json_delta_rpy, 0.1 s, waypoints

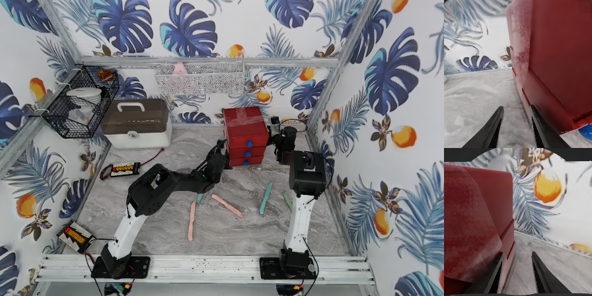R 608 -283 124, 89 42 -19, 43 -90 2, 45. L 482 -61 101, 96 -17 -24, -19 -98 -3, 44. Camera -120 -64 872, 63 0 -78, 0 -100 0

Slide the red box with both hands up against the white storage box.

{"right": {"position": {"x": -6.4, "y": 83.2, "z": -9.6}, "rotation": {"roll": 0.6, "pitch": 1.2, "yaw": 0.4}}, "left": {"position": {"x": -15.4, "y": 53.5, "z": 15.7}, "rotation": {"roll": -2.2, "pitch": -1.9, "yaw": -3.8}, "grip": 0.48}}
